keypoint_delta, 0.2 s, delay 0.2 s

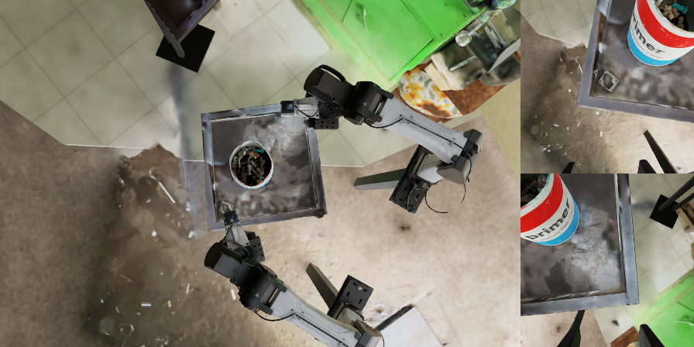R 119 1211 217, -42 91 2, -4 -4 100, 44. L -62 1213 -98, -22 89 40, 95 11 28, 44. Camera 1426, 0 100 5, 100 0 0

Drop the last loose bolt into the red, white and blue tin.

R502503502500498488497501497 L500500500504500501496499499
